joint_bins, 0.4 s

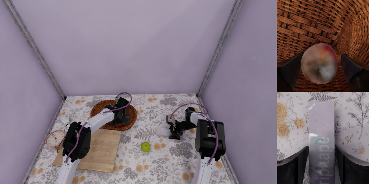R joints -11 122 79 -49 -49 -91, 387 -271 21, 12 75 -65, 98 -18 -2, 57. L joints -30 136 111 -41 -15 -27, 474 67 33, 48 2 -88, 2 -100 -2, 81. Camera -75 -62 885, 71 0 -71, -2 -100 -1

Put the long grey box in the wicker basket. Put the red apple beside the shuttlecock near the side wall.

128 126 129 126 127 128 0 128 127 129 125 128 128 71
